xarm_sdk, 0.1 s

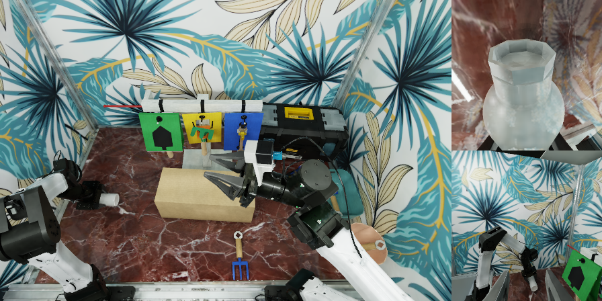R 169 -47 493, 21 95 21, 97 -22 4, 40. L 325 384 42, 28 -24 -93, 95 -4 30, 44. Camera -108 -64 896, 62 -2 -78, 0 -100 2
right.set_servo_cartesian([168.9, -47.3, 493.1, 10.5, -77.4, -113.3])
right.set_gripper_position(357)
left.set_servo_cartesian([325.3, 383.9, 41.6, 162.2, 12.6, 83.9])
left.set_gripper_position(392)

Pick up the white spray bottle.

right.set_servo_cartesian([168.9, -47.4, 493.3, 10.6, -77.4, -113.4])
right.set_gripper_position(354)
left.set_servo_cartesian([317.5, 378.2, 25.5, 164.2, 14.7, 85.4])
left.set_gripper_position(0)
